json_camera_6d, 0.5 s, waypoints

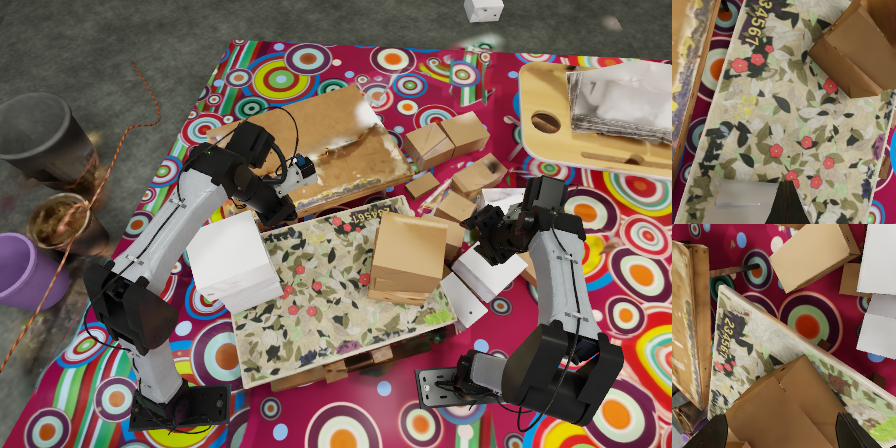R 301 26 851, -31 4 95, 54 83 14, 64. L -93 -17 816, 49 35 80, 50 64 -58, 0. Camera 933, -1 -45 -89
{"right": {"position": [0.301, 0.026, 0.851], "rotation": [0.782, -0.556, 0.283, 0.540, 0.830, 0.140], "gripper": 0.064}, "left": {"position": [-0.093, -0.017, 0.816], "rotation": [0.715, -0.686, -0.135, 0.502, 0.638, -0.584], "gripper": 0.000}}

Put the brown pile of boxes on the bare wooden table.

{"right": {"position": [0.285, 0.063, 0.884], "rotation": [0.869, -0.241, 0.432, 0.215, 0.970, 0.109], "gripper": 0.064}, "left": {"position": [-0.002, 0.034, 0.886], "rotation": [0.707, -0.701, -0.093, 0.351, 0.464, -0.813], "gripper": 0.000}}
